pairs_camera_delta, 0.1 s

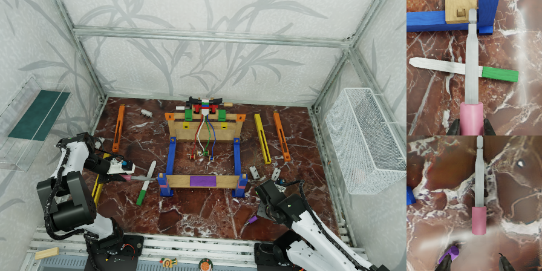R 245 281 892, 6 28 96, 94 31 -15, 43. L -309 163 933, 52 47 71, -4 85 -53, 20. Camera 967, 0 -57 -82

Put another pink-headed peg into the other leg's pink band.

R: position x=+8 y=+0 z=+4 rotation rx=+1.3 ry=+2.3 rz=-1.6 | L: position x=+9 y=+13 z=-15 rotation rx=-3.1 ry=+2.1 rz=-1.5 grip=-20
